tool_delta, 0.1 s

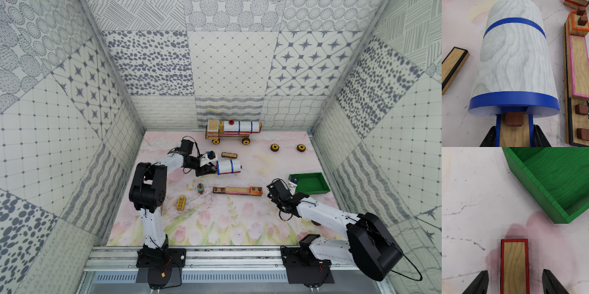R 316 849 365, 30 80 53, 85 3 -52, 50. L -41 813 507, 80 59 11, 14 -1 -99, 31. Camera 894, 0 78 63, 100 0 0

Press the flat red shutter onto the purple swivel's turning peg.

R504499503498505496499 L500500500500500500469
